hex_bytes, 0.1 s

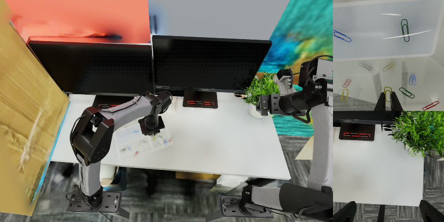R 385 517 373, 1 88 47, 100 -1 -2, 92. L -57 762 392, -1 100 -2, 95 2 31, 9. Camera 838, 1 82 57, 100 -1 0

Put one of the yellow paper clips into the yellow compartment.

800800800800800800000800800800800800800EB3
